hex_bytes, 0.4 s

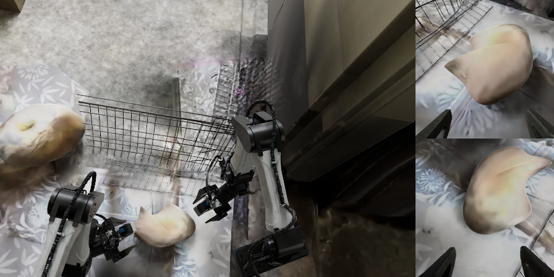R 165 1167 204, -59 70 -40, -56 0 83, 75. L -83 1179 123, 70 62 36, 46 0 -89, 84. Camera 1273, 14 91 38, 99 -16 0

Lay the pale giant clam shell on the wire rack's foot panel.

7B87EC85480C8007F030E80080080080080080019C
